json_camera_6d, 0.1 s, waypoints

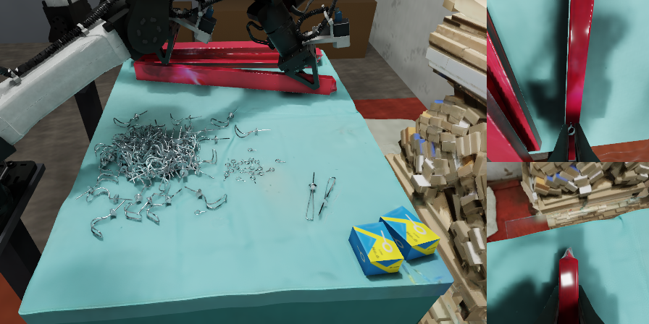R 150 -169 772, 58 68 46, -15 64 -76, 15. L -168 -227 790, 0 77 64, -10 63 -77, 7. Camera 391, 0 -77 -64
{"right": {"position": [0.150, -0.169, 0.772], "rotation": [0.803, -0.365, -0.471, -0.153, 0.637, -0.755], "gripper": 0.015}, "left": {"position": [-0.168, -0.227, 0.790], "rotation": [0.995, 0.061, -0.074, -0.096, 0.635, -0.767], "gripper": 0.007}}

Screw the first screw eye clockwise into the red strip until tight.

{"right": {"position": [0.150, -0.170, 0.772], "rotation": [0.803, -0.365, -0.471, -0.153, 0.637, -0.755], "gripper": 0.010}, "left": {"position": [-0.169, -0.227, 0.790], "rotation": [0.999, 0.025, -0.028, -0.037, 0.637, -0.770], "gripper": 0.000}}
